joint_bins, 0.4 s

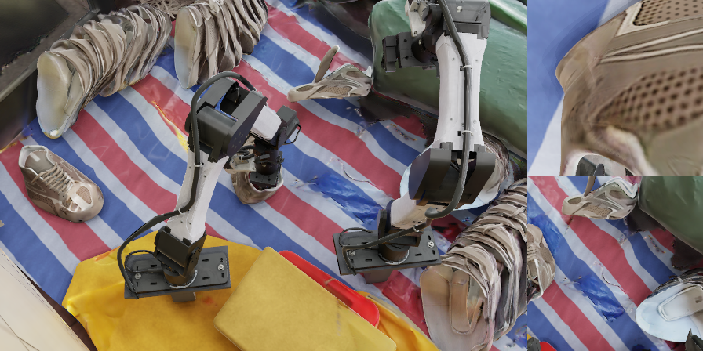R joints -12 76 98 -84 -7 -10, 272 -268 460, 48 2 -88, 0 -100 -2, 92. L joints -40 124 62 -29 1 -111, 255 13 61, -1 0 -100, 95 -32 -1, 11. Camera -424 108 1232, 52 -7 -85, -12 -99 1

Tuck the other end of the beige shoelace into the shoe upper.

128 128 128 128 128 128 255 128 124 132 121 128 128 30
